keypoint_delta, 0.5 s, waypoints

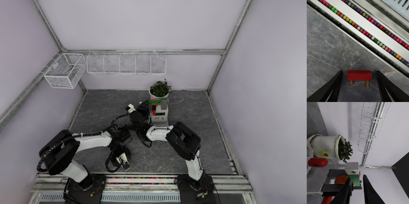R -38 651 537, 27 -4 96, -9 -100 -1, 27. L -181 871 245, 22 93 -30, -82 1 -58, 73. Camera 886, 0 77 64, 100 0 0

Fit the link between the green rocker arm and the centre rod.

R500500500500496500500505500 L500502499549498532451499463
